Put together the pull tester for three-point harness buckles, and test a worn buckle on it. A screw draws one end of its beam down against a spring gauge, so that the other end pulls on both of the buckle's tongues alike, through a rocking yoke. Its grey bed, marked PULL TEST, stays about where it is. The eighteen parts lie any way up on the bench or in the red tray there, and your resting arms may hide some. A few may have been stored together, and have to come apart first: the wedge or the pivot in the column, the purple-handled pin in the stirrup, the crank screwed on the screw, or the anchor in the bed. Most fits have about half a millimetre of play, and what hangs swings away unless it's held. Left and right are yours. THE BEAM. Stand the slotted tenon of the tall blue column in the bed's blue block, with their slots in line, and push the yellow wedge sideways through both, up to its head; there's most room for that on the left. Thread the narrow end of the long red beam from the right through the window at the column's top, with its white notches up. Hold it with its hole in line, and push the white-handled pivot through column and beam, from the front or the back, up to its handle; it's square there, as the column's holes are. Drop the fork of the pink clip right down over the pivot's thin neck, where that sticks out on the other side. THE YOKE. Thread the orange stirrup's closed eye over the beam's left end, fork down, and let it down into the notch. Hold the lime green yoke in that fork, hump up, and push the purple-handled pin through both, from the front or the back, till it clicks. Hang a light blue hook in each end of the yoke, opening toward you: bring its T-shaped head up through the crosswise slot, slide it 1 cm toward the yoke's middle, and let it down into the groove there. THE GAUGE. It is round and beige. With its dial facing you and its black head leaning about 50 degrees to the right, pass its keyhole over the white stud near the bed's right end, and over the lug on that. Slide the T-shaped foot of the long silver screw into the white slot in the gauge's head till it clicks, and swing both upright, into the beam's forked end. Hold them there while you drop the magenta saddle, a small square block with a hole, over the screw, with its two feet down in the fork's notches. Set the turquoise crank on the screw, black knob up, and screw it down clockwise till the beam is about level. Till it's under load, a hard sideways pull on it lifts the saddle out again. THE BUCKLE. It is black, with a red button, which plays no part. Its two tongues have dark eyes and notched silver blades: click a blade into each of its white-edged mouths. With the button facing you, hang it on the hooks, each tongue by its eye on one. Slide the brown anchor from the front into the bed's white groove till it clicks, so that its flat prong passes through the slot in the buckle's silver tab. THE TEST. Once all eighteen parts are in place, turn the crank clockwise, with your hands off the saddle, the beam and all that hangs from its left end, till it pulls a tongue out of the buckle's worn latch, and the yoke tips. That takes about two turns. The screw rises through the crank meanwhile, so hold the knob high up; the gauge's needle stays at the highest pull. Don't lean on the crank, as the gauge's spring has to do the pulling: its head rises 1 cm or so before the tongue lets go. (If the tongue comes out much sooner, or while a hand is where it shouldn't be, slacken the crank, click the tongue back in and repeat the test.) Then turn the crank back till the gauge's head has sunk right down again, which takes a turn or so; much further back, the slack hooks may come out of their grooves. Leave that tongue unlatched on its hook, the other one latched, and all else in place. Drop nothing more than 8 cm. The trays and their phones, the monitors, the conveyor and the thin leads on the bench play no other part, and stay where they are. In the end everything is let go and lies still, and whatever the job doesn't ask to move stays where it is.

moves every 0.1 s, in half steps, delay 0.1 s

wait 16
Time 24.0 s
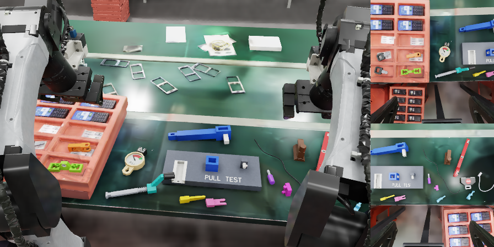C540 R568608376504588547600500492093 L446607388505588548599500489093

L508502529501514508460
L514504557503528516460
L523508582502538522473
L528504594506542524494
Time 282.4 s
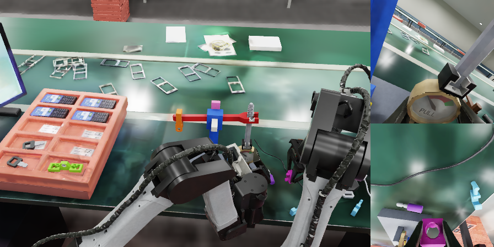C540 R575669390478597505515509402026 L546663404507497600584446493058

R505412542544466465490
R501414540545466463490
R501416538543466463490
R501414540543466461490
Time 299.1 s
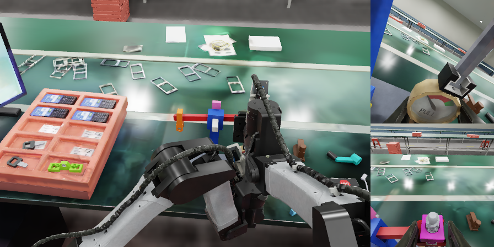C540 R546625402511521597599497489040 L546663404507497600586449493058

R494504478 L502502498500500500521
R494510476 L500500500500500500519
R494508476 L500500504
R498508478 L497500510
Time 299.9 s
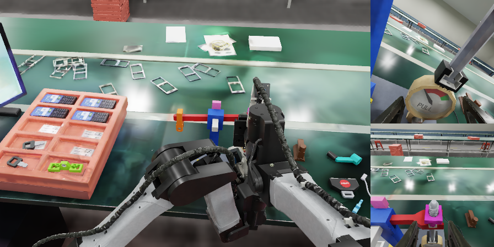C540 R545623397510521597599497490040 L547663403506497600586449493077

R500514494494502500500 L502504502
R500512496 L504502500
R500510496 L504504500
R498508496 L502504500
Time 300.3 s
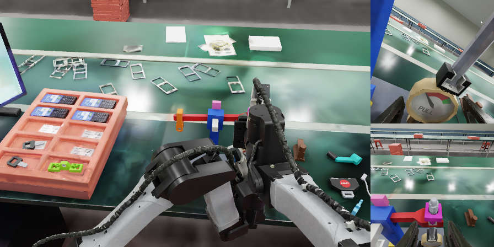C540 R545624396510522597599496490040 L547663404507497600586449493077

R498508496
R498504498 L500504500
L500504500
L498504500
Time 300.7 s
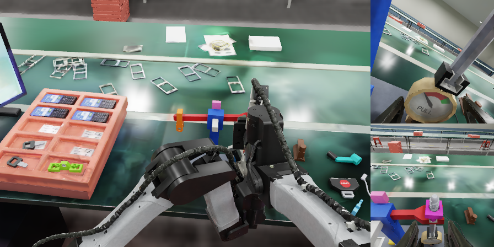C540 R545625396511524597599496490040 L547663404507497600586449492077

L498504500
L498504500
L498504500
L498504500
L498504500
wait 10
L499504488
L498504476
L490504463500498500500
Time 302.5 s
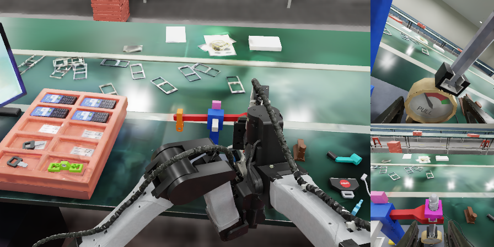C540 R545625396511524597599496489040 L546663403507497600586449492077

L485502455500494498500
L494498447500498498500
L502494448500500498500
L480506469495498514472
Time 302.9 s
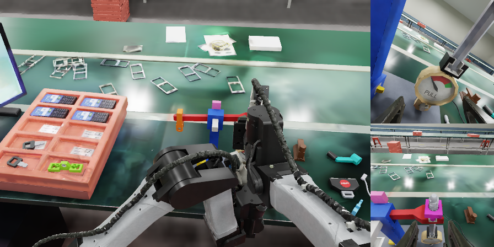C540 R545625396511524597599496489040 L546666397508498600586450492077

L459518489490494527472
L434518502485490539485
L421512513485488543500
L413504512485488541500
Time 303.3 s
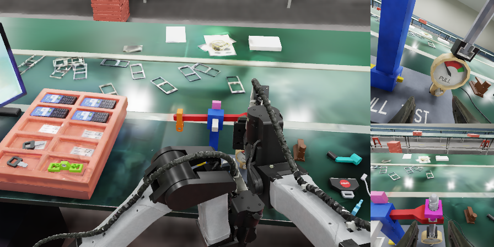C540 R545625396511524597599496490040 L536670395505506600594467497050

L413504510483490541500
L414508502481492543500
L414510498481494545500
L442508496486496533500
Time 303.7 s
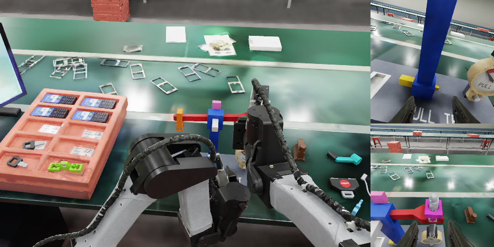C540 R545625396511524597599496490040 L521671396498515599599487504050

L440510494484498533500
L432508491482498535500
L432504491484498531500
L427504489482496533500
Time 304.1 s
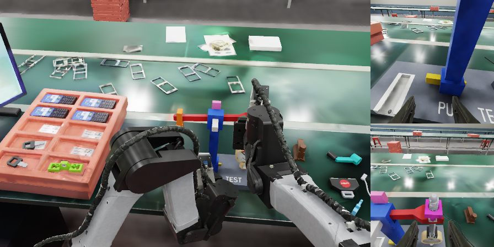C540 R545625396511524597599496490040 L511672396494522597600502506050

L425510485479498537500
L431512483480498535500
R476496496498488500481 L425510481478498533500
R452492495496476498481 L421510479476500534500
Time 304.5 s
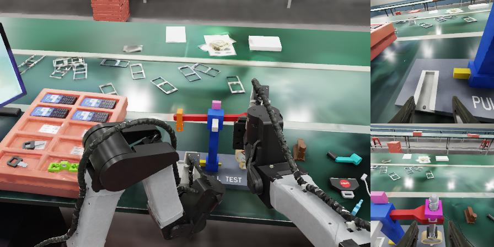C540 R544625396511524597599496490032 L502673394490529595599515506050

R440490492494470498489 L419508476476500532500
R431486489494466496500 L416508472474500534500
R423480487494462494500 L416508470472502534500
R425480485492464493500 L420510468472502534500
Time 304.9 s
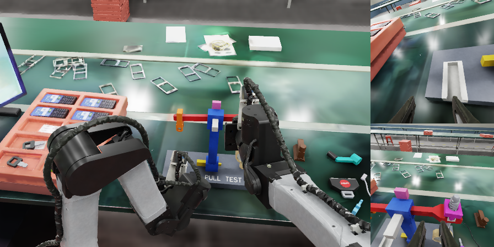C540 R534624395496525597600496505022 L489673391485538591596529504050

R425482483493464491500 L416504466470504530500
R425486481491462491500 L416500462468504528500
R429492481491464489500 L416498462470504524500
R423498479487462487500 L420488463471506518500
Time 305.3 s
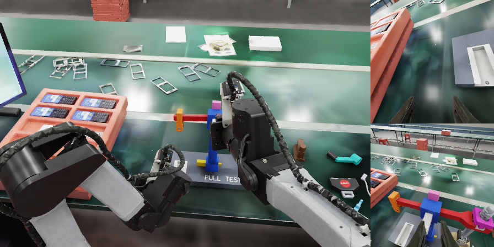C540 R523620393479527594597493523022 L477670387481547586593538500050

R415504478485458485500 L422482461469508514500
R433508481485466487500 L440488466473508512500
R437514482483466485500 L450480465476510506500
R435518480481466483500 L452476463474510504500
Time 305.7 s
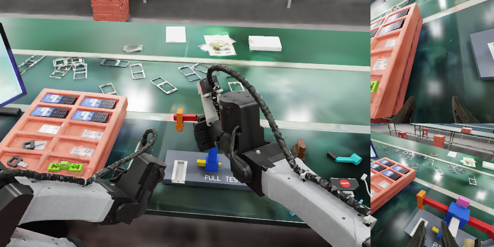C540 R512620390465532588591490540022 L467665384482554582592538495050

R439518482483468485500 L458468469480508499500
R439522482483468485500 L464448471487506491500
R443526482483468483500 L468446468487508489500
R441524482483468483500 L464446465489506489500
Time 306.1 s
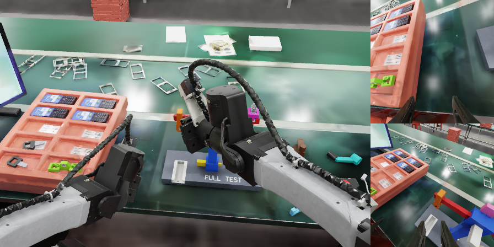C540 R501622388453542578582487556022 L458656380486559580595532493050

R441524484483468483500 L467440458491504483500
R443528484481468483500 L467442450491502481500
R443530484481468483500 L468444442491500479500
R439534484479468481500 L468446436494494478500
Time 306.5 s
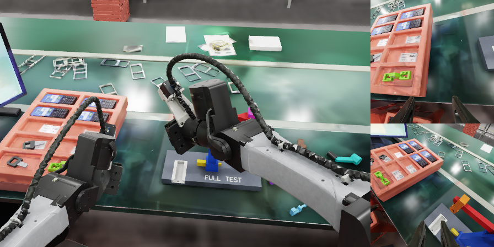C540 R493625388447550568573486567022 L452646376489559580597523496050

R437538484479466481500 L469450430494490476500
R441536486479468483500 L475456432494490476500
R437542488479466483500 L472462434494482474500
R431546487477462482500 L474468438496478474500
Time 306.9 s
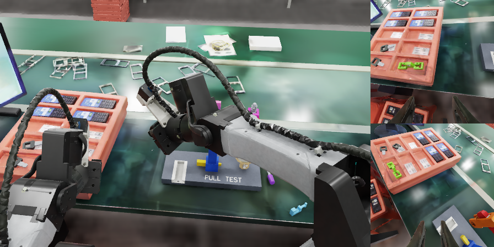C540 R483629388442560556561487578022 L445637367488560579599511507050

R439540488481466485500 L483476449498482478500
R439542488481466485500 L485480461499482484500
R435544490481466487500 L486478471503484488500
R432542493481466489500 L484476477505482490500
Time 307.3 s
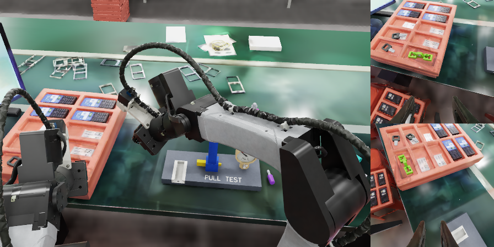C540 R472635389439567542548489587022 L440635361483563576598504519050

R428548495481468491500 L489476483507486492500
R430550493481468491500 L499480490506494496500
R424548497482468493500 L505482492506498496500
R448536492486474495500 L505482492506498496500
